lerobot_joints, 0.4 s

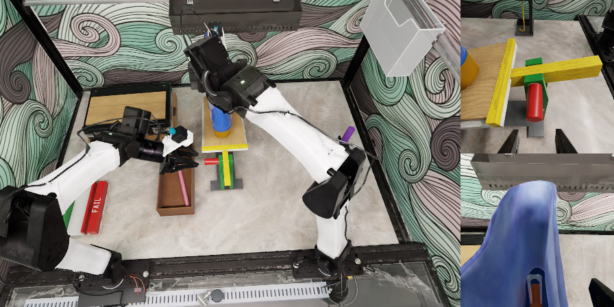R joints 44 111 125 -49 38 23, 429 -18 372, 89 1 -45, 2 -100 1, 92. L joints -20 86 58 -31 56 53, 270 63 189, 1 -89 -46, -100 -2 2, 32. Camera -124 -23 853, 52 -2 -85, -5 -100 -1
{"right_j1.pos": 44.4, "right_j2.pos": 111.4, "right_j3.pos": 125.1, "right_j4.pos": -49.3, "right_j5.pos": 38.1, "right_j6.pos": 22.9, "right_grip.pos": 98, "left_j1.pos": -19.6, "left_j2.pos": 86.0, "left_j3.pos": 58.1, "left_j4.pos": -31.2, "left_j5.pos": 56.4, "left_j6.pos": 53.0, "left_grip.pos": 34}

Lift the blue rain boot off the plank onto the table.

{"right_j1.pos": 44.6, "right_j2.pos": 112.0, "right_j3.pos": 125.3, "right_j4.pos": -48.5, "right_j5.pos": 37.5, "right_j6.pos": 22.3, "right_grip.pos": 54, "left_j1.pos": -19.6, "left_j2.pos": 86.0, "left_j3.pos": 58.1, "left_j4.pos": -31.2, "left_j5.pos": 56.4, "left_j6.pos": 53.0, "left_grip.pos": 35}
